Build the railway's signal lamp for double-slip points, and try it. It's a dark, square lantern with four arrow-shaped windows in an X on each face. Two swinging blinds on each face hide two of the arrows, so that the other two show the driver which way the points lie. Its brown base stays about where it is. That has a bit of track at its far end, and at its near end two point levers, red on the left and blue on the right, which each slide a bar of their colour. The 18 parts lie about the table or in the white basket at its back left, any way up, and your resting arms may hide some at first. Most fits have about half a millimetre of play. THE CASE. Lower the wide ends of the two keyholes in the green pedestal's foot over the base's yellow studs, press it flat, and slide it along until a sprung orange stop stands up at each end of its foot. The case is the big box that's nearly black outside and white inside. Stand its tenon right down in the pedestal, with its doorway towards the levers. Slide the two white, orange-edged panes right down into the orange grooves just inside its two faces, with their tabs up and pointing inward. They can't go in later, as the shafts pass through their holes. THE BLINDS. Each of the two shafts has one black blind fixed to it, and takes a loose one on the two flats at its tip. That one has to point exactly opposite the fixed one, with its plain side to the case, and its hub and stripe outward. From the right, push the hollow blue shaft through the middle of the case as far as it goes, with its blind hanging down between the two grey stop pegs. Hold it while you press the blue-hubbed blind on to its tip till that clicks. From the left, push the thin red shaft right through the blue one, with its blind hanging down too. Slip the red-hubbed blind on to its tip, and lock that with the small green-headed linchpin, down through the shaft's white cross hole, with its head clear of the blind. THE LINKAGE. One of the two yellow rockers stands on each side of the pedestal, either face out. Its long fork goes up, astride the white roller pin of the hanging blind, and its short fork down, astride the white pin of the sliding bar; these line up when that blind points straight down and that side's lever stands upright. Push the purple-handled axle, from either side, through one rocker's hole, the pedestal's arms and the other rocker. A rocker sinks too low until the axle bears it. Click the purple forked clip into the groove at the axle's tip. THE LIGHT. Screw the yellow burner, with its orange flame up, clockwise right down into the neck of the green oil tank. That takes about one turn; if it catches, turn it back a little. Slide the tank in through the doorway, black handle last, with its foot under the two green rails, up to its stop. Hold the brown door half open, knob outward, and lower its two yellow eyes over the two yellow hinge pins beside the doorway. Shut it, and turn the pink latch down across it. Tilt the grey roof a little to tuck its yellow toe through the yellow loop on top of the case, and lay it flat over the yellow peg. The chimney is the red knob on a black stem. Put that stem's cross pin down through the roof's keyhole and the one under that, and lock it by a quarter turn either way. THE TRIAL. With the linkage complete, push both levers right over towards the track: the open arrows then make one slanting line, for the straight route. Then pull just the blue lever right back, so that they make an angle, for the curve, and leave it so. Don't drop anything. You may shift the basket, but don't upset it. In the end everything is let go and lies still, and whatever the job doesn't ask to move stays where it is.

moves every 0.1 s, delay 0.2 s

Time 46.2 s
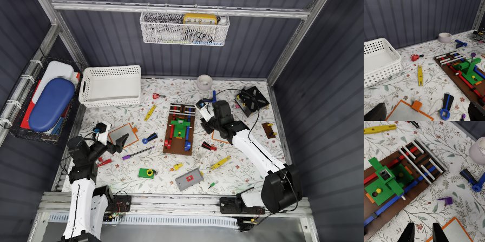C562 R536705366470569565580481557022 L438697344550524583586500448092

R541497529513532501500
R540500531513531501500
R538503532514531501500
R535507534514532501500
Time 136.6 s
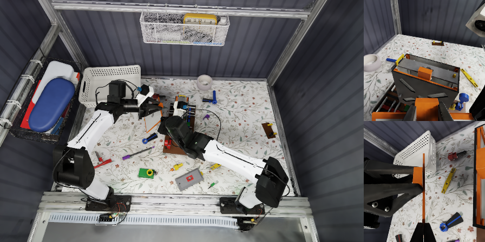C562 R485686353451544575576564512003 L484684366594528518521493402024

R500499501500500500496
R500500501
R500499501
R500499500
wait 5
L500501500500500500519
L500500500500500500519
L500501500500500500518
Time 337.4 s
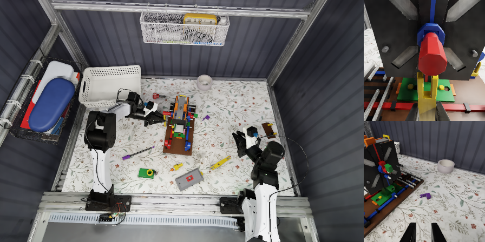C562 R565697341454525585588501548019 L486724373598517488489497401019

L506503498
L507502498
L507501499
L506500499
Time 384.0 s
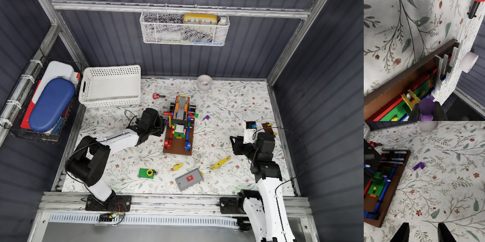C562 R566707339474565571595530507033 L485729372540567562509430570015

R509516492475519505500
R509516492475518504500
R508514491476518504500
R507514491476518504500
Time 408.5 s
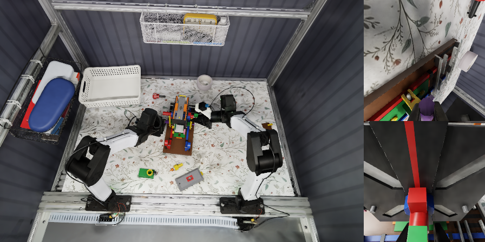C562 R519714369408537514514497599024 L485730372541566562508429570015

R501500497
R501500497
R501499498
R501499498
R500498499
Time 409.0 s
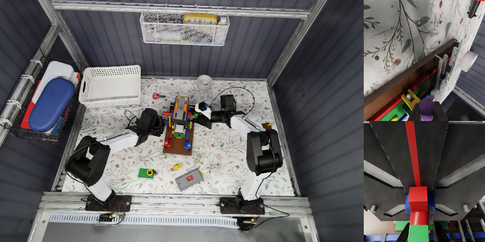C562 R519715368408537513514499599024 L485730372541566562508429570015

R500498499
R499498500
R499498500
R499498500
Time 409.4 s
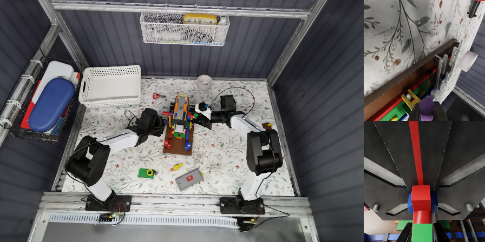C562 R519715368408537512513499599024 L485730372541566562508429570015

hold
hold
hold
hold
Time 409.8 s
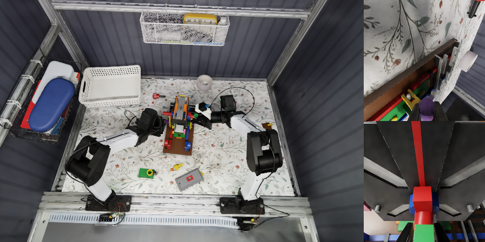C562 R519715368408536512513499599024 L485730372541566562508429570015

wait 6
L500500500500500501520
L500500500500500501520
L500500500500500501517
L499505498
L499509496496500502500
L499509496496500502500
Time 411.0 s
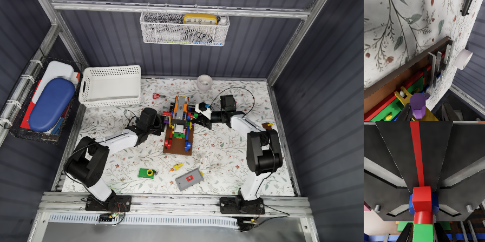C562 R519714368408536512513499599024 L485727373542564564507427568034

L499508497497500502500
L499508497497500502500
L500508497497500501500
L500507498
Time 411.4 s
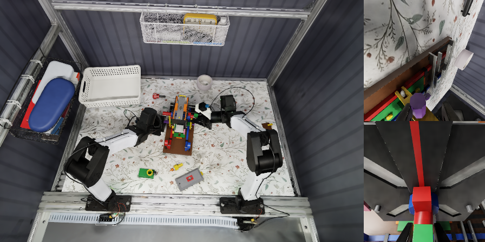C562 R519714368408536512513499599024 L485728373542565563507428569034

L500506499
L500505499
L500504499
L500503499
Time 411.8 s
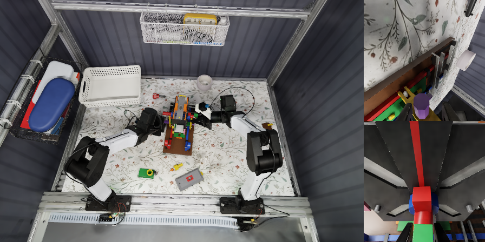C562 R519714368408536512513499599024 L485729372542566562508429570034

hold
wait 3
R513495500 L494492492
R526491499 L488483483
R530491499496506499500 L480478477504503504500
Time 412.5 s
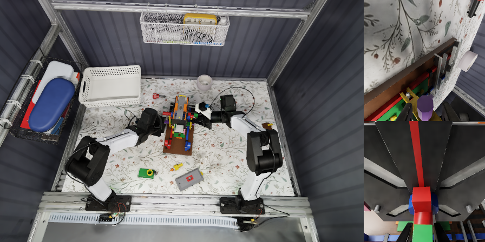C562 R519714368408536512512499599024 L485729372542567562508429570034

R529494497491510497500 L474473475507505508500
R520501495487514496504 L474478479511508513500
R516510495482518494500 L474486483513510517500
R516517498479522493508 L472491486515510521500
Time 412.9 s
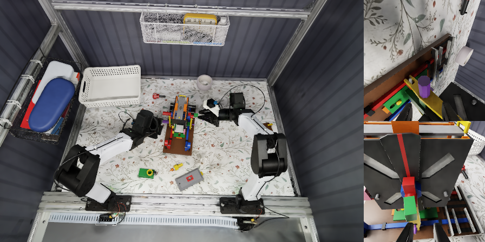C562 R529707370410537521523500597026 L480721365542564564515425564034

R517518503479524492505 L472491488516511522500
R517517506480525492507 L472487489518511522500
R517516506480525492505 L473485490519511522500
R518517506480526492500 L473484491519511522500
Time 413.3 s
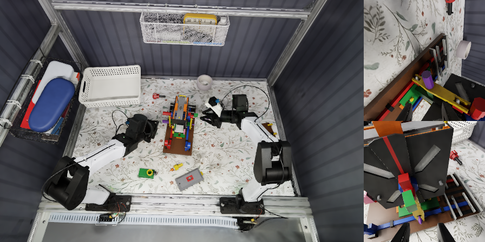C562 R532708370417546532542513590035 L473719360539561568536421550034

R519518506480527492500 L474483492520512522500
R520520505479527492500 L474482493520512521500
R519522504479526492500 L474483492520512522500
R518522503479526492500 L476483492520513521500
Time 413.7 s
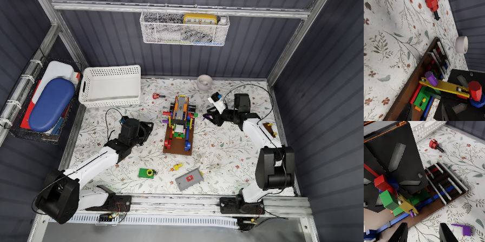C562 R537707373427554542560521577036 L467716357537557573552422534034

R518519505480526492500 L478483491520513521500
R518515507481526491500 L479483491520514521500
R518512509483527491500 L480483490520514521500
R517515510482527491500 L481483490520515521500
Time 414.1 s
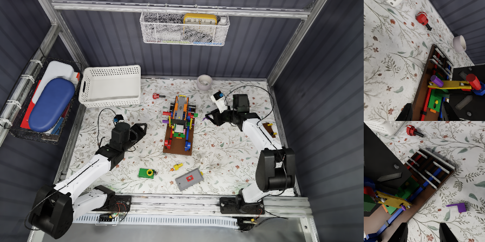C562 R541711374440565546576530557036 L460712355535551579569429515034

R516520509481527491500 L482484490520515521500
R515525509480527491500 L483484489520516521500
R514530509479527491500 L484485488520516522500
R512534507478527491500 L485485487520517522500
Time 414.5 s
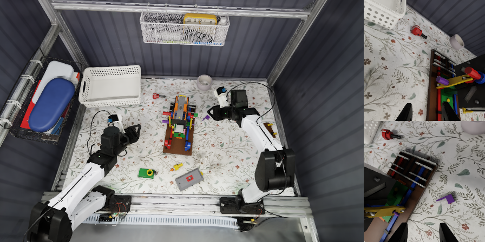C562 R544709378454574550589532534036 L452708352536543583581442495034

R510533507479527490500 L486486486519517522500
R508532506479527490500 L487488486518517522500
R507531505480527490500 L488490485517517522500
R507532504480527489500 L489492484517518522500
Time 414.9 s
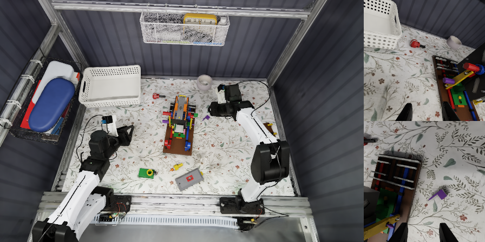C562 R544714382470584545595531505036 L444702350538533586589463475034

R507532502479527489500 L490492483517518522500
R507532501479527489500 L491492482517519522500
R508532499479527488500 L493491482517520522500
R508533497479527488500 L499494485513517516500
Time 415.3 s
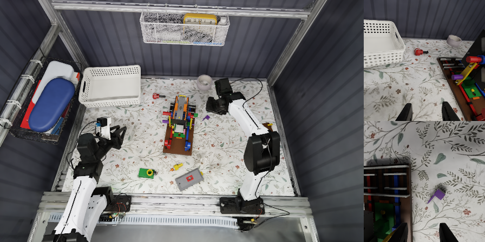C562 R542717386483592537594526479036 L437699347542528586591485461034

R508533495478527487500 L506495489509513510500
R509534493478526487500 L510495492506510506500
R510534492477526487500 L507495494505507504500
R511534488481520488500 L505495496504505503500
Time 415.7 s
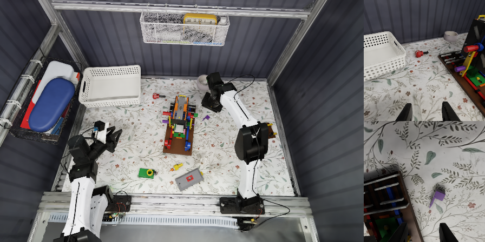C562 R541720390493596527588519457036 L436699345547526584588496452034

R512533486485514489500 L504494496504503502500
R512531483487508490500 L503495497503502501500
R511528489490505491500 L501497498
R509529493492503491500
